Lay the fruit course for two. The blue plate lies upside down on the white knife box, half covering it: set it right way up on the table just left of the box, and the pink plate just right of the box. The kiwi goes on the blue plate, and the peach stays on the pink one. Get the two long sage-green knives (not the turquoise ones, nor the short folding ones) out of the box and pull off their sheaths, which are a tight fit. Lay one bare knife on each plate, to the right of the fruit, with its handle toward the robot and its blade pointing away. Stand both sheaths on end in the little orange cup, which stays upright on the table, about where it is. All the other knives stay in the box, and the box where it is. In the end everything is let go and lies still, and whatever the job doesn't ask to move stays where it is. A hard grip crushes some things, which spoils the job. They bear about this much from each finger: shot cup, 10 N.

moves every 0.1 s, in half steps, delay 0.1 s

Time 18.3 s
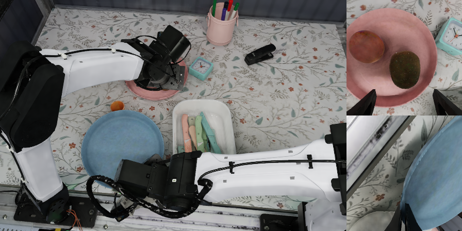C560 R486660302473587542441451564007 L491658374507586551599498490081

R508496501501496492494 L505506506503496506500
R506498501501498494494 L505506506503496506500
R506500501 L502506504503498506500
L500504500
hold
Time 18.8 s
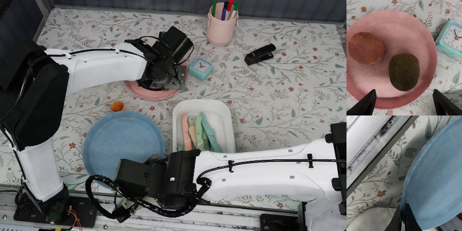C560 R487660302475588541438453563007 L492658375505585553600500491081

hold
hold
R498498502
R498498502
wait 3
R498510502494506501494 L506512516502496496500
R496522502486510501494 L511522531503490492500
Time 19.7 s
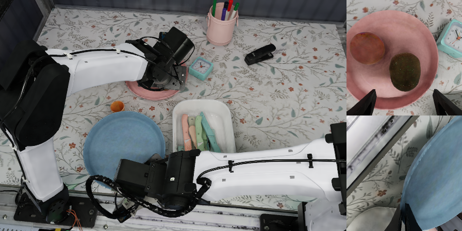C560 R487660302476588542438453563007 L492659375504585553600501491081

R496538502478516500494 L515540545503490492500
R498550496472520501494 L511550551505492493500
R497550490474514501494 L503550548504496496500
R497544486480510502494 L494546545504496496500
R494534484486506505494 L493522533502496496500
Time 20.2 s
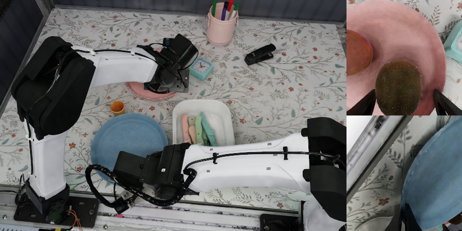C560 R487668304482592535443461573007 L493670381502586552600501495081

R493528487490504505494 L496506519
R499524488492502505494 L501496510502500498494
R505522487492502501494 L501496506502502498494
R509520487492502499494 L499496506502502498488
R509518487492502499494 L498498504500500498488
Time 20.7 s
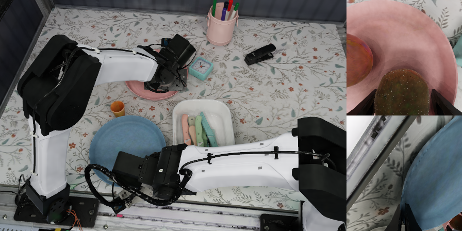C560 R485669304479592534445460574007 L493671382501585552600500496072

R509518487494502499519 L498498504500502498488
R509516487494500499519 L498496504500502498488
R509514487494500499515 L498496504500502498488
R511510489 L498496504502500498488
R509498489 L498484504502500498488
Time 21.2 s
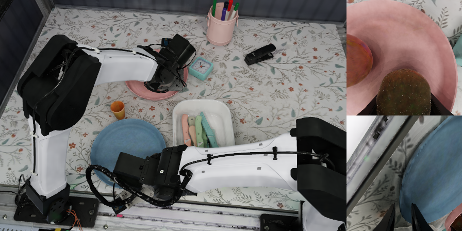C560 R486671303479592533446461575024 L493671382502585552600500496056

R507488489 L498474502502500498488
R511466485 L496452496502502498488
R514446480 L491428493502504498494
R517428490498506502500 L482422478502510498494
R514412497497512508500 L472422467504516498494
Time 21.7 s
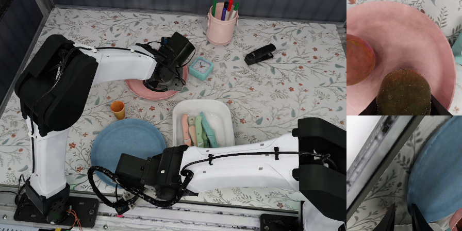C560 R489669302483593532446464576024 L492667381503586551600500494055

R516414516493526515500 L463440453502520498504
R523424532488536517500 L454466442498524502500
R528434541486544518500 L454480440498526502500
R531436547484546520500 L458478442498526500500
R527434544484546522500 L464472445502528498500
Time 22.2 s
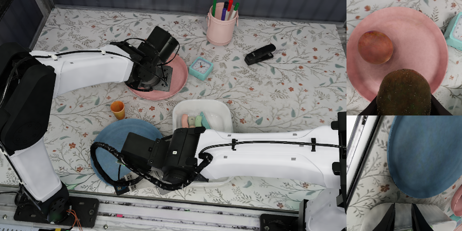C560 R492658308481593530467465588024 L484659372509586550598500481055

R524432540484546522500 L469466449504528498500
R522430540484546524500 L466468447504528498500
R522432540484546524500 L466472447502528498500
R524432542484546524500 L464476445500528498500
R524432542484546524500 L464480441500528500500
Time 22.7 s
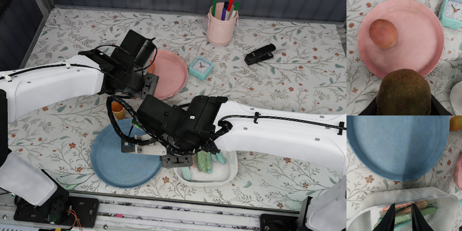C560 R497651318480594528500472596024 L477653363519585550594499466055

R522434542484546524500 L463486437498530500500
R520438540484546524500 L465490437498530500500
R518446542484546524500 L470496439496530500500
R518454542484546524500 L474502438496530502500
R517466545484546524500 L479510436496530502500
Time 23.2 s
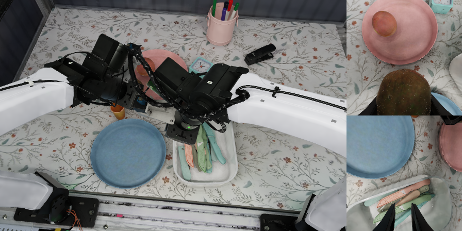C560 R502644329477594526534483593024 L470649354527584547588499452055

R513476547484546522500 L481516436496530500500
R507488552484546522500 L484522437496530500500
R503500554484546522500 L488524441498530500500
R500512558484548522500 L492528442498530500500
R496514563484548524500 L494528444498530498500
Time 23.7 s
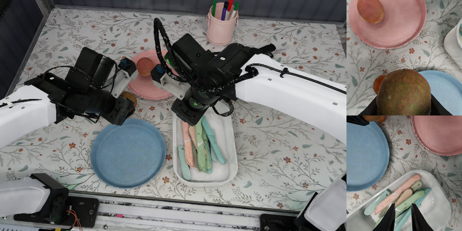C560 R506645339475594524562497578024 L466652344533585541579500438055

R493514565487548525500 L494528444498528498500
R491510569489548527500 L494528444498528498500
R491508569491546527505 L496528444498530498500
R489508571491546527505 L496530444498530498500
R489508573490546525500 L496532442498530498500
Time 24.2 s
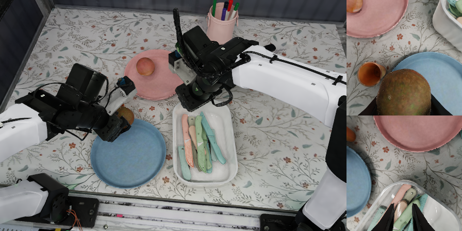C560 R508652351472593522583512554029 L464657336539585536568500427055

R490508575490548525500 L496532440498530498500
R492508575490548525500 L494530442498530496500
R493510573490548525500 L494530442496528496500
R493510573490548525500 L494530442496528496500
R494510575490548525500 L498530440496530498500
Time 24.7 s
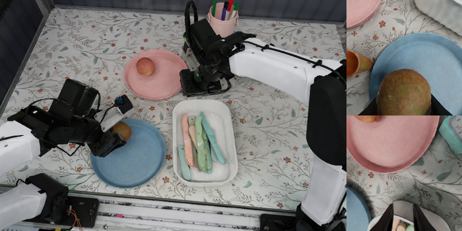C560 R510658363469592523594526524029 L462662327544585529556500417055

R493510573490546523500 L499524450496524498500
R493506567492542523500 L500520462496518498500
R492502555494534519500 L501516470496514496500
R493498547496528517500 L502512476496510496500
R492496541497524514500 L502510480496506496500
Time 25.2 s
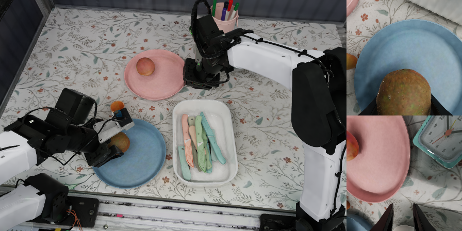C560 R510663374466591525593536496029 L462665322546585525547500412055

R494494539499520512500 L502508482496504496500
R493494535499518510500 L502508484494504497500
R493494533499514508500 L502510484494504497500
R493492527501510508500 L503508486494502499500
R494494525501510506500 L501506490
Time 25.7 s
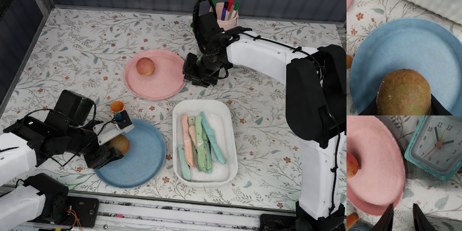C560 R510665378465590526590540484029 L462665321548585523546499411055

R497496526501510506500 L501502494
R497496526501510506500
R496494522503506506500
R496490517504502504500
R493488515504500504500
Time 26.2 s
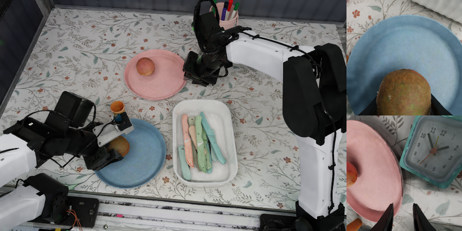C560 R511666380465590526589541478029 L462666320548585523546498411055

R493488513
R495488513
R495490511
R497494508
R500498504
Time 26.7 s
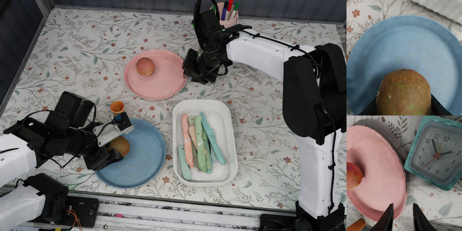C560 R510664381463589528588543479029 L462666320548585522546497411055

hold
hold
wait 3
R493510507504516502500 L496506504
R485518516509530505500 L494510505500502502500
R483534508506530503500 L493518509
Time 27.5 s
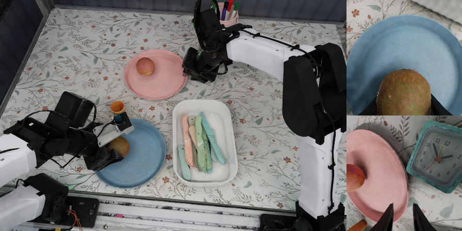C560 R510665383463588531586545476029 L462666320548585522546497411055

R483546496502522500500 L493522515504504502500
R483542492498512498500 L494522517504504502500
R489540491498506496500 L496516517506506499500
R499530492498504496500 L500504516508504497500
R503520492 L503498514508504497500
